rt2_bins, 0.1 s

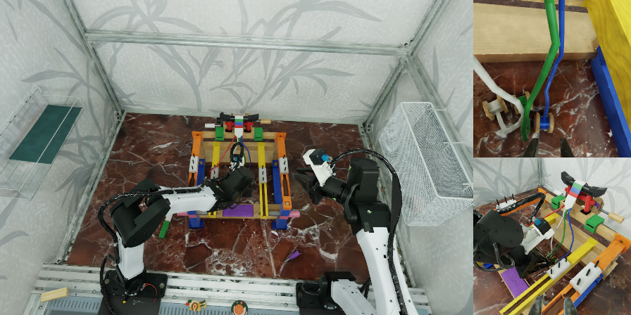R 266 -176 296, 59 72 -37, 78 -63 0, 16. L 361 -24 75, 70 -27 -66, -13 -96 25, 17. Camera -155 -23 967, 57 3 -82, 6 -100 0

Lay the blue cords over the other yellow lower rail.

0 128 128 128 128 128 128 211 128 128 128 128 128 128 208
